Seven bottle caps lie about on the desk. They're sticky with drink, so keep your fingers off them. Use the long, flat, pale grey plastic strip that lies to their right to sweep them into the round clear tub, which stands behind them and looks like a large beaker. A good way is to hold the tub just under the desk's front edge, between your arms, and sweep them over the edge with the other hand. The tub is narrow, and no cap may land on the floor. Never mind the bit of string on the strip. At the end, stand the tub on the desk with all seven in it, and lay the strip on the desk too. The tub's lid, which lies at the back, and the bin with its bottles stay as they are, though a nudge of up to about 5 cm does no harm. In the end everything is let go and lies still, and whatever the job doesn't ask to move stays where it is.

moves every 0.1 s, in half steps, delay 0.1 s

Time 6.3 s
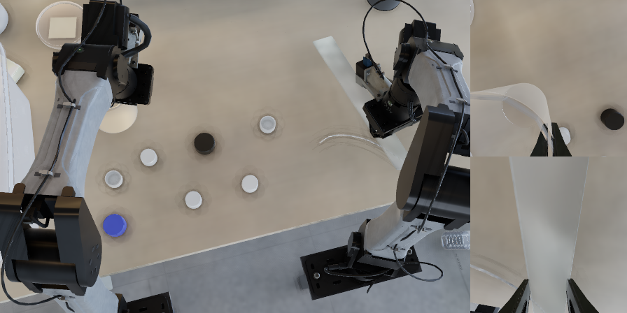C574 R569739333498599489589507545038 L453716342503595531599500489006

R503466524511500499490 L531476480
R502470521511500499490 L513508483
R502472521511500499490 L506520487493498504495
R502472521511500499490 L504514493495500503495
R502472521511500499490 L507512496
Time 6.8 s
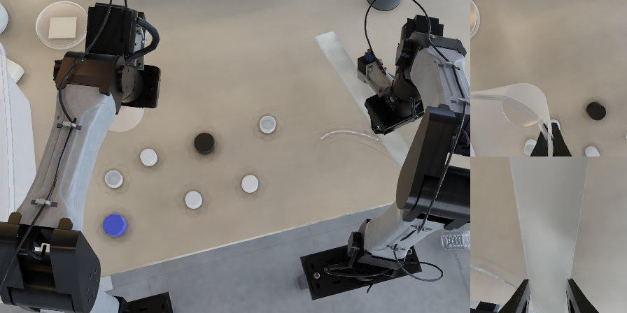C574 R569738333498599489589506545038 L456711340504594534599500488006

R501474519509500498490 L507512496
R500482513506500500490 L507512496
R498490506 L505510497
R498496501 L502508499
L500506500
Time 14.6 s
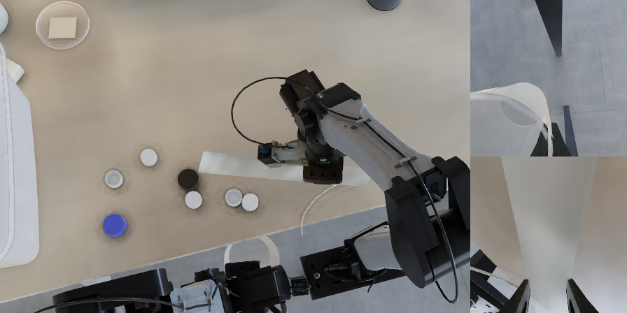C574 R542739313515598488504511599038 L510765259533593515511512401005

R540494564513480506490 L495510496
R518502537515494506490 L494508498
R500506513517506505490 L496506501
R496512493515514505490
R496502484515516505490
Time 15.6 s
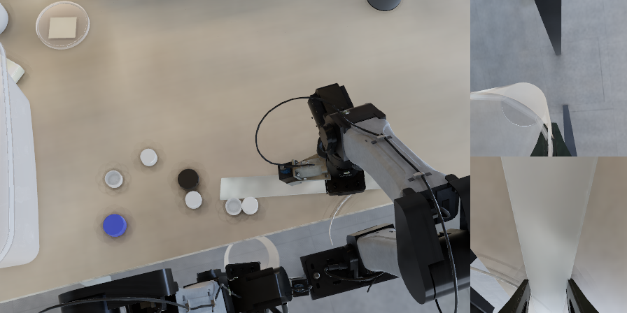C574 R548745304516598491493510599038 L509766259531594515511512401005

R486486490512496508490
R481488522512484508490
R480488538512484508490
R482488539510484507490
R485486537512494508490
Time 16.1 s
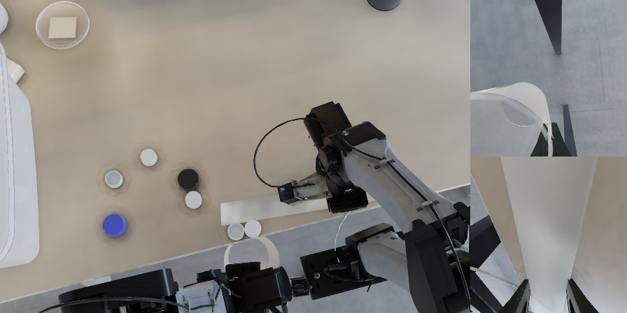C574 R548745300517598492482511598038 L509766259531594515511512401005

R485486537512500508490
R483486535512504508490
R483486535512506508490
R484486533512506508490
R484486533512506508490
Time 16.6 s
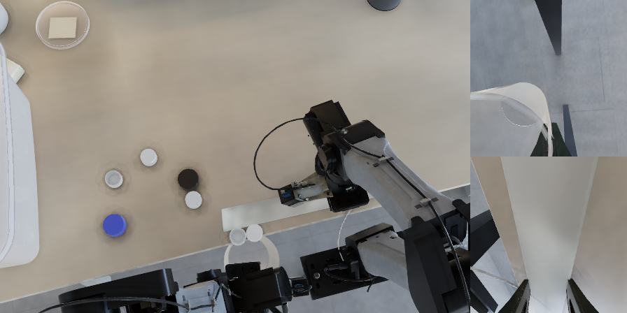C574 R548745301517598493478511597038 L509766259531594515511512401005

R486486527512506508490
R490488520508506507490
R493492510505506506490
R494494507503506503490
R497496503503504503490
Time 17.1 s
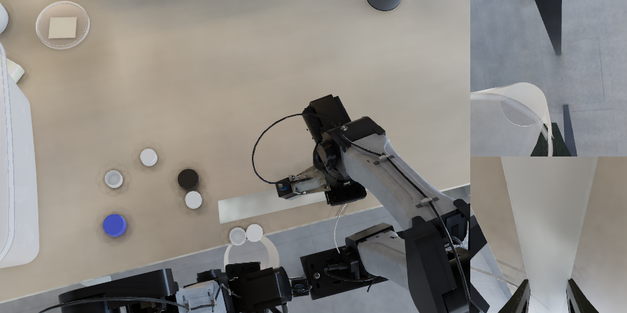C574 R546744304515599497479506597038 L509766259531594515511512401005

hold
hold
hold
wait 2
R507502492500490492490
R511502483503480484490
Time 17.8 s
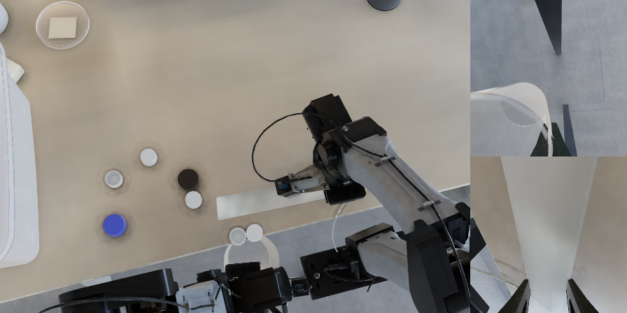C574 R546743304513599498479505598038 L509766259531594515511512401005

R514504481502474486490
R519508478499470489490
R521510477497468491490
R519510477495466490490
R518504480495468490490
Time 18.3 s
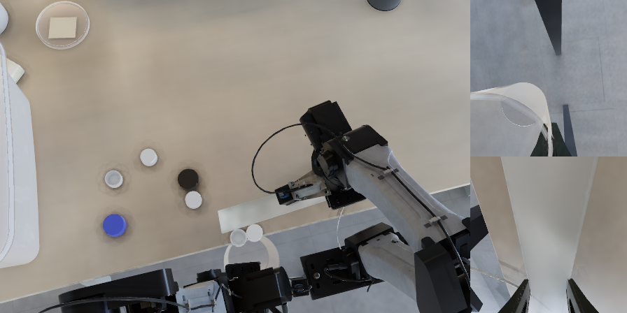C574 R546742303514599504467501594038 L509766259531594515511512401005

R515498484495472490490
R506476495494482492490
R497454510496492493490
R471458535500494494490 L496500499498496499495
R451476546500496494490 L492500498498492499495
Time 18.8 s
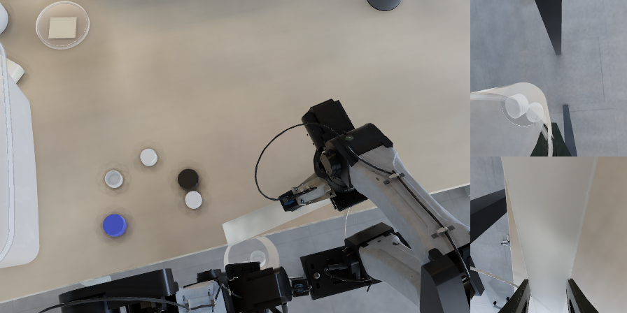C574 R544736305515599504459502591038 L509766259531594515511512401005

R425500551496496493490 L471500493498482501495
R402506563498496493490 L447500489498472501495
R379506577502492494490 L429500485499468502495
R372506581502492494490 L429498487500464500495
R372506581500490494490 L432496490501466498495
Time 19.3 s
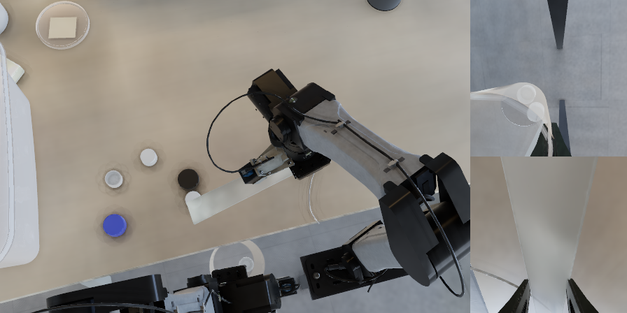C574 R523735319516599503453505588038 L500766257526595518524512404005

R375506578498490491490 L434498491502466499495
R378508575498488491490 L450498494502476499495
R378510573498486491490 L464498496502484499495
R383512572500486494490 L479498500502492499495
R386514569500486494490 L484498499
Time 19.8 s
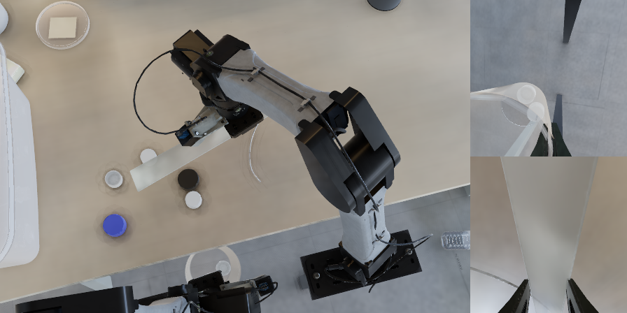C574 R495735337516599504447505585038 L492766255523595522535513407005

R401516559500488494490 L487500500
R412518551500488494490 L488500499
R430520538498488493490 L488500499
R441524531500488494490 L488500499
R459528517500490494490 L490500499
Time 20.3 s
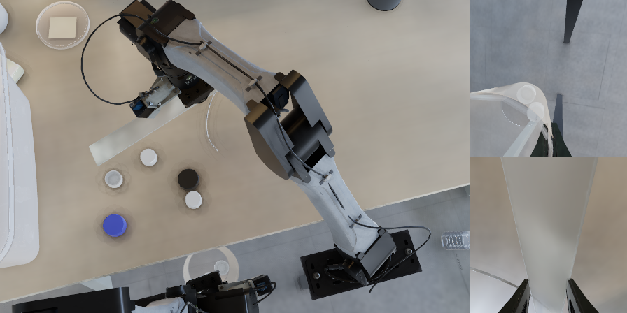C574 R477735350516599506444504583038 L491766255523595522536513408005

R471532508500490494490 L494500500
R490538493500490494490
R503544484500492494490
R514548473498490491490
R520530468498490491490
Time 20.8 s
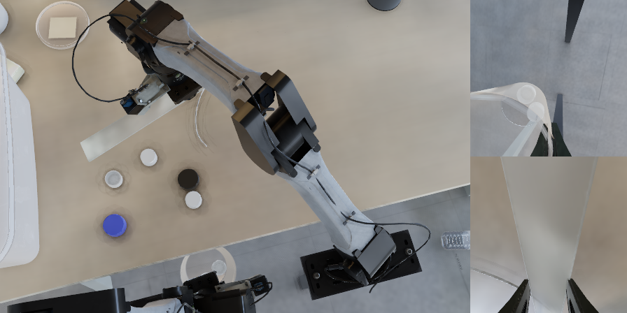C574 R474743351516599505443505582038 L491766255523595523536513408005

R517502470501486496490
R515484469502482499490
R521484463503476497490
R526490460503474497490
R532492455501470496490
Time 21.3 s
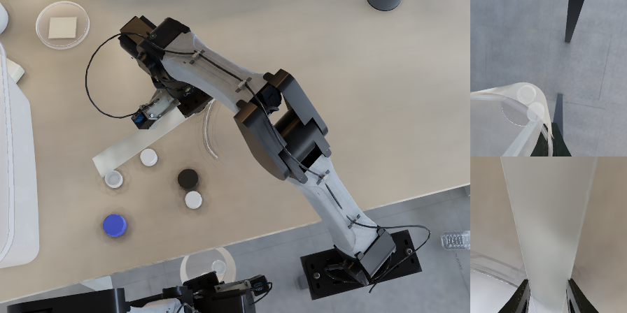C574 R478744345515599506439504579038 L491766255523595523536513408005

R537494453500470494490
R537494453500470494490
R536496454502470494490
R527500466502476494490
R519502477500480494490
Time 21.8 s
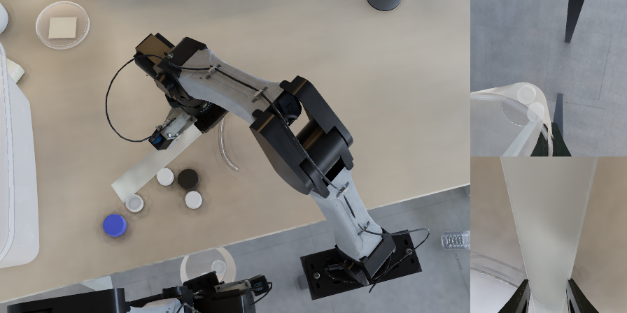C574 R484744338514599508430504571038 L491766255523595523536513408005

R511504484502486494490
R508502486502488494490
R508498488502490494490
R505494491502490494490
R505494491502490494490
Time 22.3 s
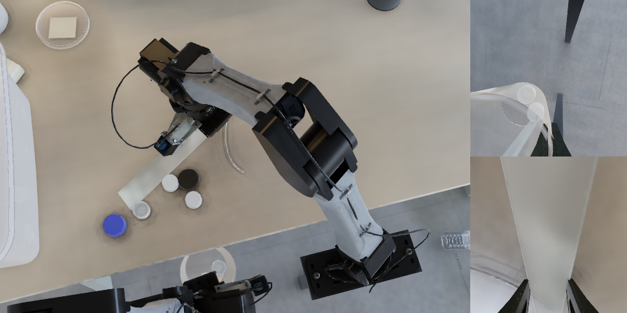C574 R485745337514599507428505570038 L491766255523595523536513408005

R505494491504490495490
R502496492503492497490
R506496493501494496490
R505500497
R504502499
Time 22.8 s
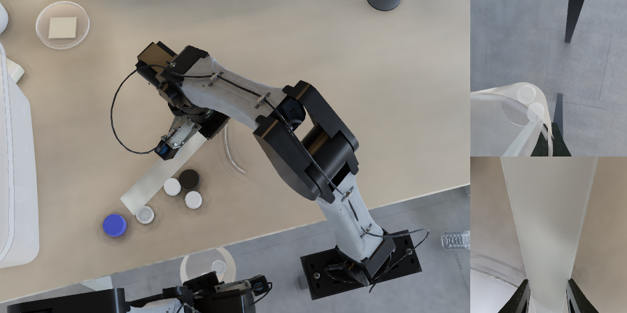C574 R485744336515599509425505566038 L491766255523595523536513408005

hold
hold
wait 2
R496470505502506501490 L498500499
R494436515504510501490 L496500499499500502495
R507434519507528504490 L496500499
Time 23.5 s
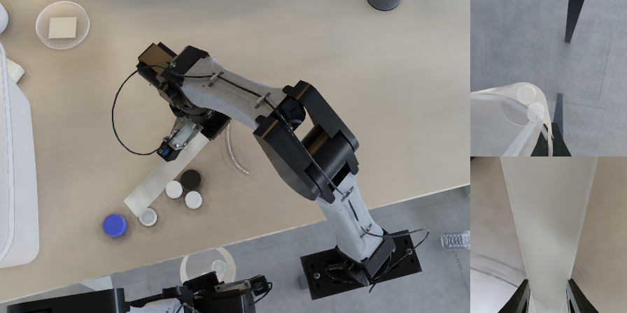C574 R487742335519598506426510566038 L491766255523594523536513408005

R515446525512542508490
R558476509507564504490
R590498499503580503490
R611508493502588501490
R609506492503590503490
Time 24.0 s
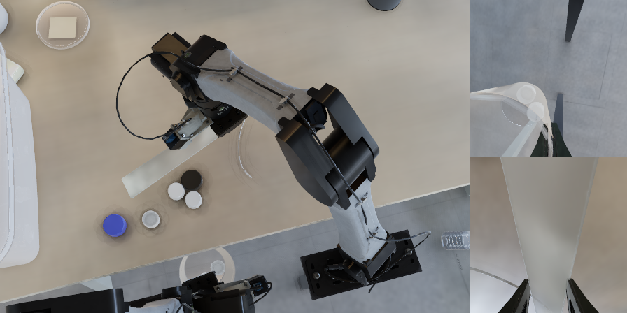C574 R499737334521598504451507587038 L490766255523595523536514408005

R588504493505578504490
R576502491503568503490
R541516487501544504490
R517530484501524504490
R501536475498510506490
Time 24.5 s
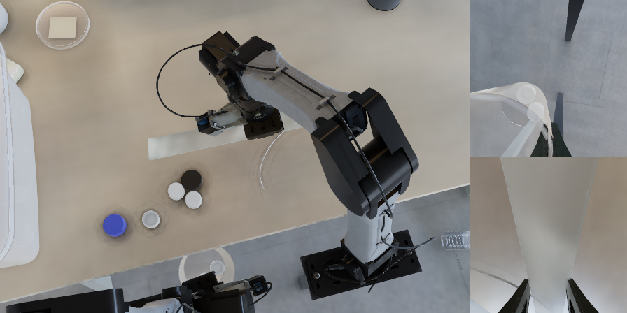C574 R513739332522598500482504598038 L490766255522595523536514408005

R499534468497506503490
R498522466497502503490
R494514465496500505490
R495508467497492503490
R496506470497484503490
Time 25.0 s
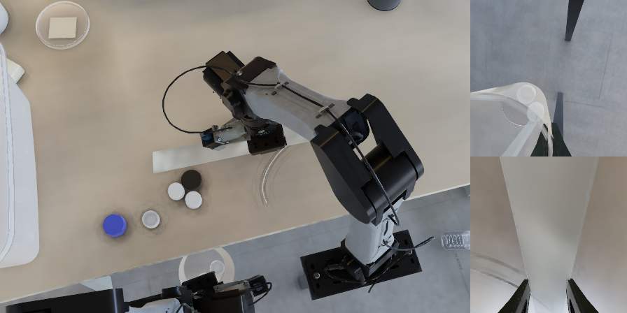C574 R514743326522598500480505598038 L490766255522595523536514408005

R498506466497482503490
R501504461497482503490
R506504452499490502490
R511504443499498502490
R508504452498500501490
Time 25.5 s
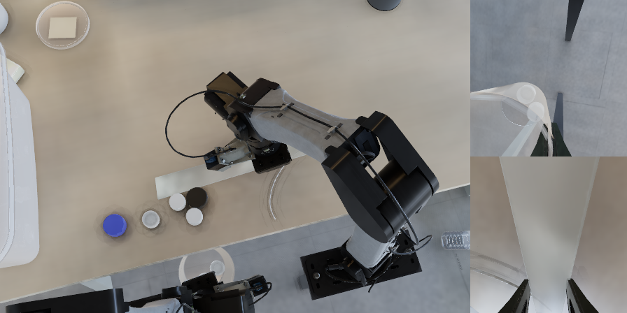C574 R516743316521598502470505595038 L490766255522595523536514408005

R506504466
R499504483
R497504491
R495504496
R495504496
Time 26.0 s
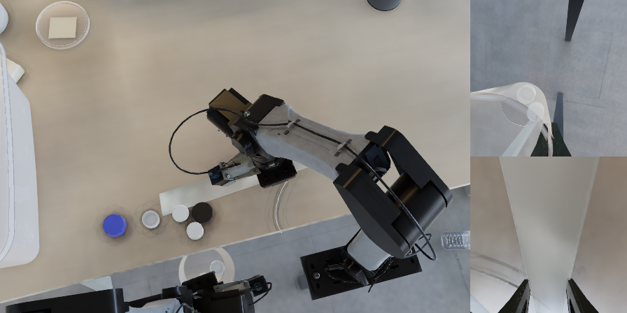C574 R517743313521598502469505595038 L490766255522595523536514408005

R495504496
R495504496
R495504496
R497504497
R497504497
R498504499
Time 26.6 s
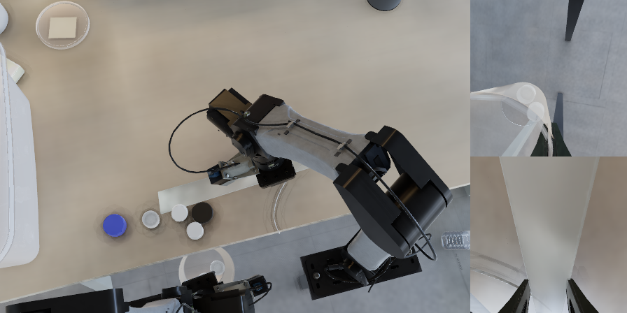C574 R516743312520598501471505596038 L490766255522595523536514408005

hold
hold
hold
hold
hold
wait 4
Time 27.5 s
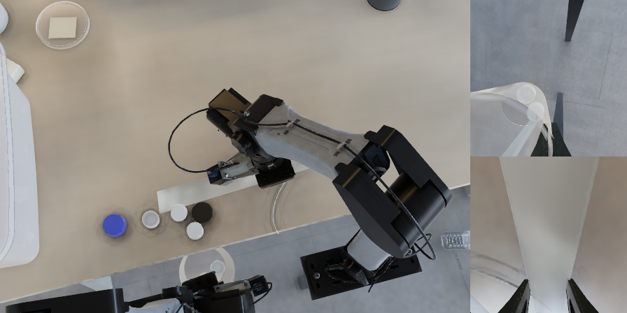C574 R516743312520598501472505596038 L490766255522595523536514408005

hold
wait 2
R509496484501500502490
R518492468503500503490
R521488456
R517486455
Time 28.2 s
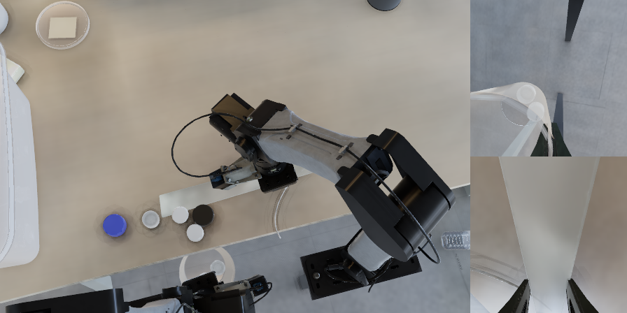C574 R518744308520598501471505596038 L490766255522595523536514408005

R514488458
R515490456
R515490456
R515490455502504501490
R515490456501506502490
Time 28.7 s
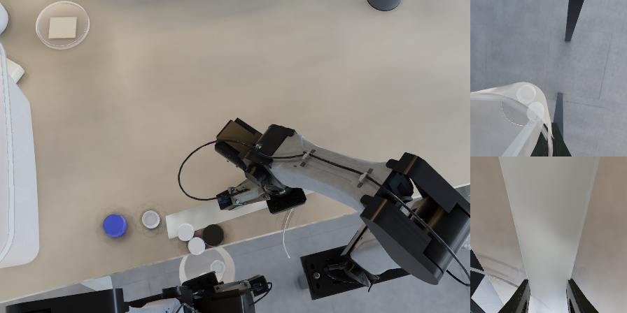C574 R521743300520598502470504595038 L490766255522595523536514408005

R513492456501506502490
R512492458501506502490
R512494458
R510498465499504502490
R508500471498500501490
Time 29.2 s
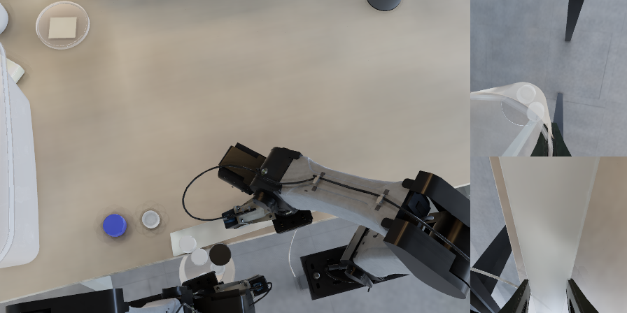C574 R524743292520598502470504595038 L490766255522595523536514408005

R505500483
R503498488
R504496495
R504496495
R503496497
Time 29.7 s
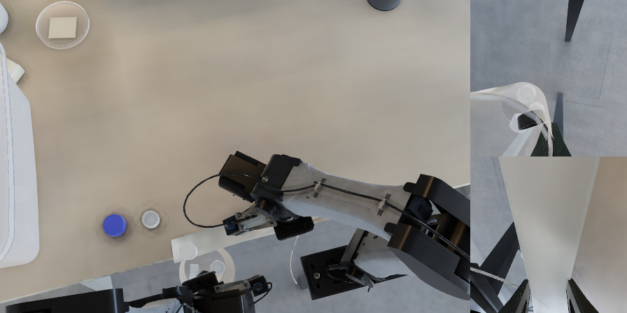C574 R524744290520598501470505595038 L490766255522595523536514408005

R503496497
R502496499
R502496499
hold
hold
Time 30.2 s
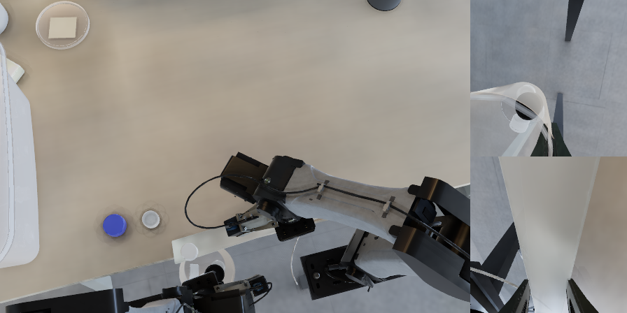C574 R524743289519598501470505595038 L490766255522595523536514408005

hold
hold
hold
hold
hold
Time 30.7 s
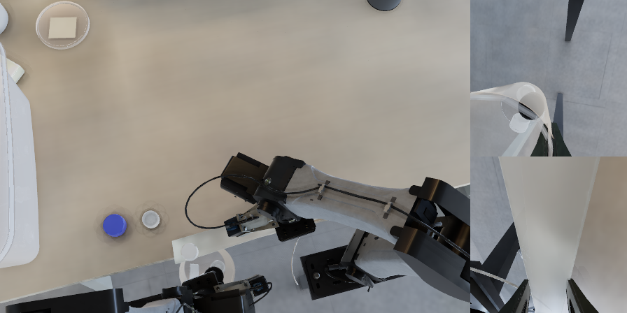C574 R524743289519598501470505595038 L490766255522595523536514408005

hold
R498492508508496500490
R493486517516490501490
R494478527523484499490
R496472534528482496490
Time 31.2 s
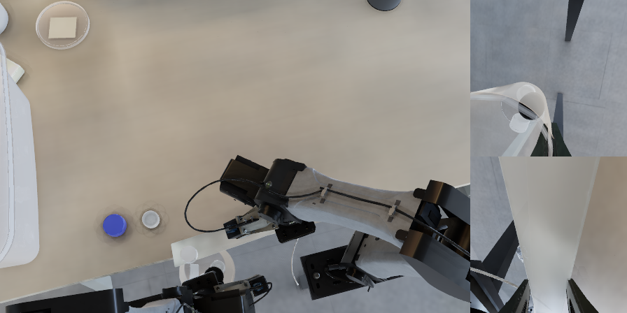C574 R524742290518598506466500594038 L490766255522595523536514408005

R498460543531480493490
R495450551534476491490
R490444555537474494490
R486444556539472495490
R485446552539474495490
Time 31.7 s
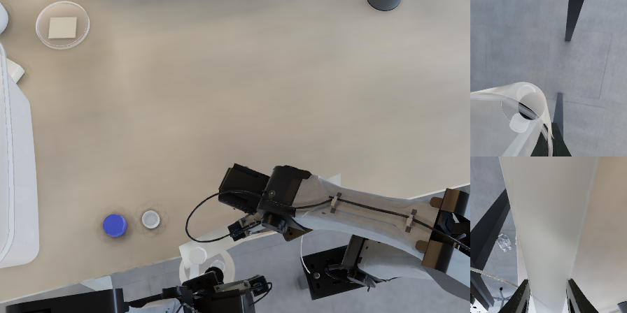C574 R525736295522594525454487588038 L490766255522595523536514408005

R484448547538476497490
R479450542537478496490
R476450539536478498490
R471448535538478499490
R466446532540476499490
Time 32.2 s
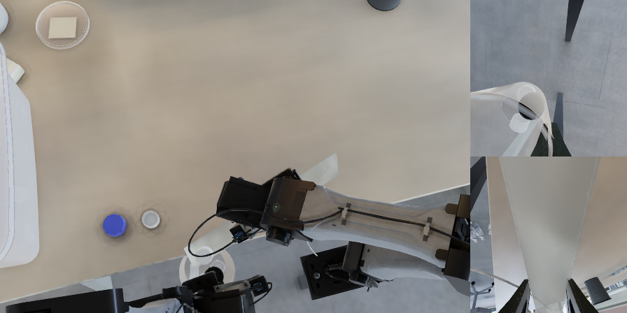C574 R524730299519587546442473577038 L490766255522595523536514408005

R462442530542476500490
R462442529543478502490
R463442527543478504490
R464442523544480507490
R469446520542482506490
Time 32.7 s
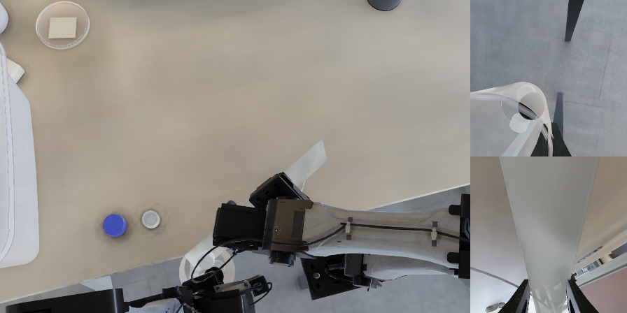C574 R518723301510575565429459558038 L490766255522595523536514408005

R472450517540484506490
R480462517530490505490
R487472515522494504490
R492480514515498505490
R493484510513498504490
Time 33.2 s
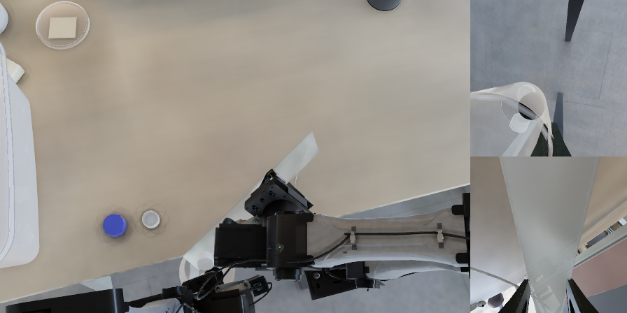C574 R516718302503566575426451546038 L490766255522595523536514408005

R493488508510500501490
R495490509510500501490
R496492507508500502490
R496496505
hold
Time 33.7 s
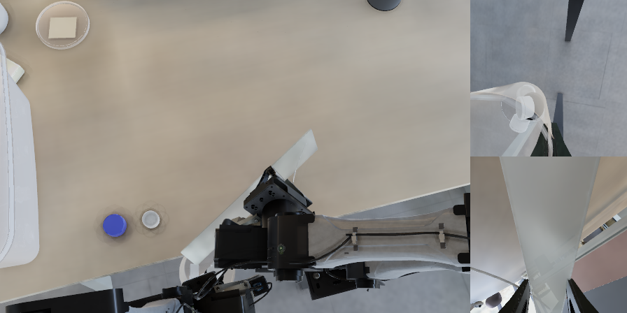C574 R515717303502562578426448543038 L490766255522595523536514408005

hold
hold
hold
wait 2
R469514520472494488490 L488502497499500504495
R438528540445490475490 L477502493498500508495
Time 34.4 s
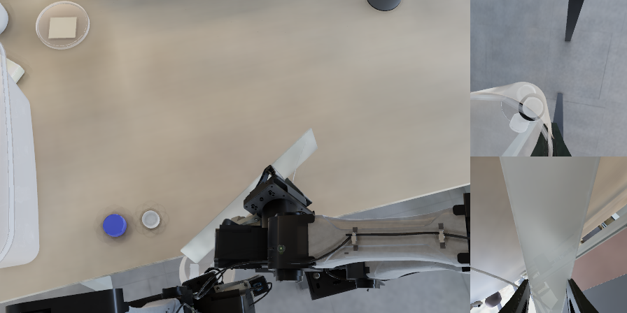C574 R514718304502563577427448544038 L490766255522595523536514408005

R422538552424486469490 L479502494498500506495
R415542548411484476490 L488502497
R413548539409486484490 L490504497
R409548532409490492490 L488506497
R391548537420492497490 L488506497
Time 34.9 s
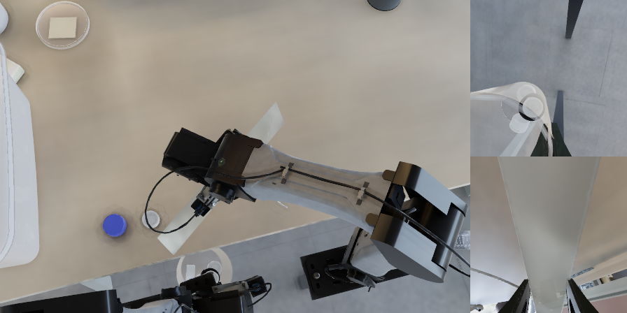C574 R500726317519590538423490563038 L489765255521595522536514408005

R376546547429496502490 L488506497
R362540549453498509490 L488506497
R359538548473498513490 L488506497
R372528539486498513490 L488506499
R385524537491498510490 L492504500
